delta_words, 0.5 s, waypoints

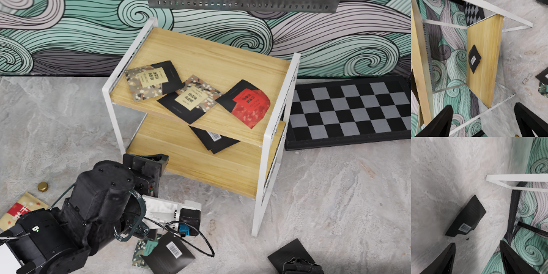R 176 853 299, 8 67 74, 6 -74 67, 59. L -74 660 390, 45 52 73, -11 84 -53, 83. Camera 924, 0 81 59, 100 0 0

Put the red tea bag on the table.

R left 12 up 14 away 2 tipaway 1 ccw 3 open 1 L right 37 up 42 tipaway 1 ccw 2 tipright 3 close 1
